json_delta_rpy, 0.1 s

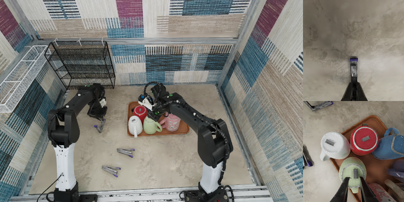R 385 -59 148, 30 42 -86, 83 -56 2, 20. L 434 244 50, -3 0 -100, -13 -99 1, 8. Camera -123 -58 883, 64 -1 -77, -3 -100 -2

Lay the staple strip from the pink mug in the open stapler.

{"right": {"rotation": {"roll": 0.0, "pitch": 0.1, "yaw": -0.1}}, "left": {"position": {"x": 0.7, "y": 0.3, "z": -2.4}, "rotation": {"roll": 0.0, "pitch": 0.3, "yaw": 0.1}, "grip": 0.05}}
